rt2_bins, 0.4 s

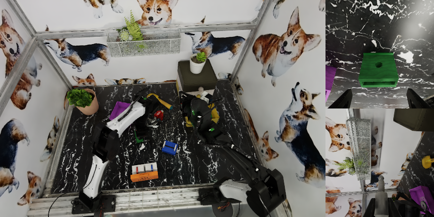R 387 -138 324, 95 27 -16, -13 -11 -99, 17. L 336 90 78, -8 26 -96, -96 -28 1, 78. Camera -110 -26 954, 56 -3 -83, -6 -100 -1

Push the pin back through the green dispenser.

0 128 128 128 128 128 128 247 133 129 112 124 121 125 43
